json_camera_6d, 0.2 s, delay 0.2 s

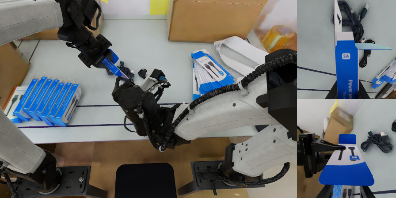R -79 -49 518, -41 -62 66, 49 47 74, 38. L -141 -123 582, 32 33 89, 69 -72 2, 22. Camera 554, 2 -55 -83
{"right": {"position": [-0.079, -0.049, 0.518], "rotation": [0.771, -0.627, -0.112, 0.486, 0.466, 0.740], "gripper": 0.038}, "left": {"position": [-0.141, -0.123, 0.582], "rotation": [-0.646, -0.611, 0.458, 0.695, -0.719, 0.020], "gripper": 0.022}}

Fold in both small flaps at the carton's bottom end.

{"right": {"position": [-0.084, -0.055, 0.525], "rotation": [0.772, -0.626, -0.113, 0.484, 0.464, 0.742], "gripper": 0.037}, "left": {"position": [-0.141, -0.123, 0.582], "rotation": [-0.646, -0.612, 0.457, 0.695, -0.719, 0.020], "gripper": 0.019}}
